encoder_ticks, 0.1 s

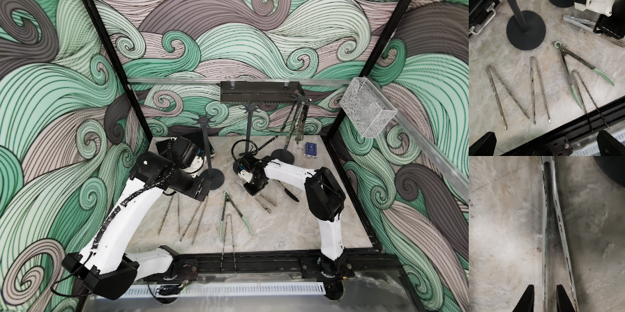R joints 40 118 88 -52 0 0, 323 -33 49, 11 9 -99, 64 -77 0, 21. L joints -29 69 91 -89 -2 -4, 199 199 298, 36 -16 -92, -41 -91 0, 94. Camera -147 74 865, 65 -2 -76, -2 -100 1
2501,3395,3054,1452,2044,2048,21,1722,2836,3084,1037,2028,2000,94

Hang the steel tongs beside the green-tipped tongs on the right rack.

2504,3356,3020,1473,2050,2066,27,1722,2836,3084,1037,2028,2000,94
